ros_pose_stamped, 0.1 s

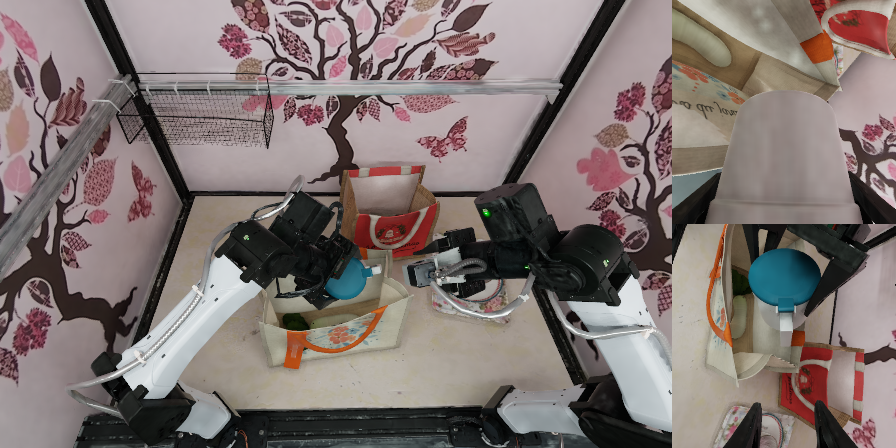R 196 -102 397, 40 57 -72, 79 17 58, 40. L 221 33 319, 23 -59 -78, 63 -52 58, 85. Camera -124 68 896, 64 -3 -77, -2 -100 2
right_pose: {position: {x: 0.1964, y: -0.1022, z: 0.3966}, orientation: {x: 0.521, y: 0.766, z: 0.377, w: 0.004}}
right_gripper: {position: 0.0396}
left_pose: {position: {x: 0.2207, y: 0.0335, z: 0.3193}, orientation: {x: 0.871, y: 0.358, z: -0.008, w: 0.335}}
left_gripper: {position: 0.0850}

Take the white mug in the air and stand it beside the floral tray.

right_pose: {position: {x: 0.1964, y: -0.1022, z: 0.3966}, orientation: {x: 0.520, y: 0.766, z: 0.378, w: 0.004}}
right_gripper: {position: 0.0383}
left_pose: {position: {x: 0.2240, y: 0.0130, z: 0.3369}, orientation: {x: 0.860, y: 0.349, z: -0.018, w: 0.373}}
left_gripper: {position: 0.0749}
